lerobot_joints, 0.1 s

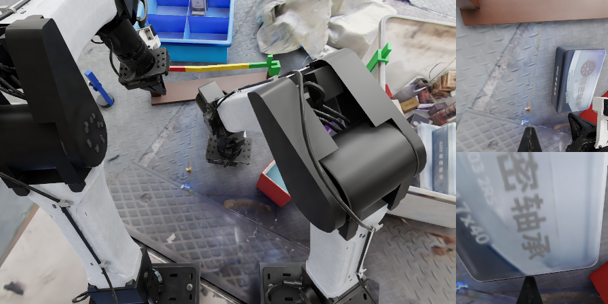R joints 30 117 61 -34 -1 37, 284 2 56, 0 3 -100, -13 -99 -3, 0. L joints 3 122 102 -70 12 -1, 413 155 188, 2 -21 -98, 7 -97 21, 0. Camera 56 4 659, 39 0 -92, -1 -100 0
{"right_j1.pos": 29.6, "right_j2.pos": 116.6, "right_j3.pos": 61.4, "right_j4.pos": -34.4, "right_j5.pos": -1.2, "right_j6.pos": 37.1, "right_grip.pos": 0, "left_j1.pos": 3.4, "left_j2.pos": 121.9, "left_j3.pos": 102.1, "left_j4.pos": -70.0, "left_j5.pos": 12.5, "left_j6.pos": -0.9, "left_grip.pos": 0}

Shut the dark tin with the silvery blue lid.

{"right_j1.pos": 29.8, "right_j2.pos": 114.3, "right_j3.pos": 60.4, "right_j4.pos": -35.9, "right_j5.pos": 0.3, "right_j6.pos": 37.3, "right_grip.pos": 0, "left_j1.pos": 3.4, "left_j2.pos": 121.9, "left_j3.pos": 102.1, "left_j4.pos": -70.0, "left_j5.pos": 12.5, "left_j6.pos": -0.9, "left_grip.pos": 0}
